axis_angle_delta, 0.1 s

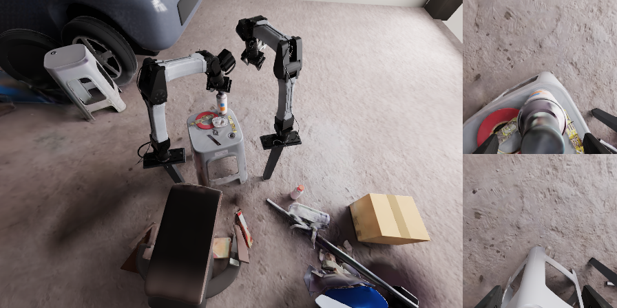R 381 -234 213, 28 -23 -93, -73 -68 -5, 71. L 268 -29 174, 43 -14 -89, -35 -94 -2, 75. Camera -519 50 820, 51 -9 -86, -18 -98 -1

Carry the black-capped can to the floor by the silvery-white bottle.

right position: -2.5 2.8 0.5; rotation: -0.38 0.32 0.87 5.9; gripper: 7.1
left position: -1.0 0.8 5.4; rotation: -0.71 -0.68 0.18 2.7; gripper: 7.6
